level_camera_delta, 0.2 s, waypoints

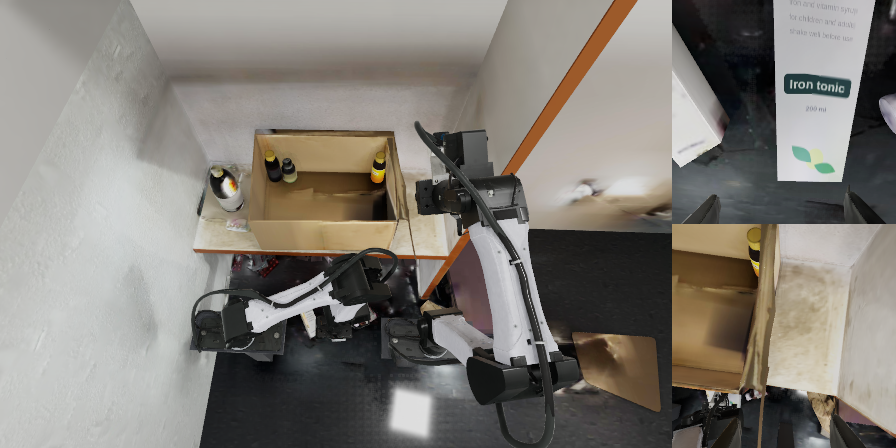R 190 627 393, -7 84 55, 99 0 12, 47. L -19 1197 225, -4 100 -2, 100 4 4, 67. Camera 1269, -1 89 46, 100 1 0

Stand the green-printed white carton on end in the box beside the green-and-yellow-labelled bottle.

R500500500500500500501 L510501499501498498501
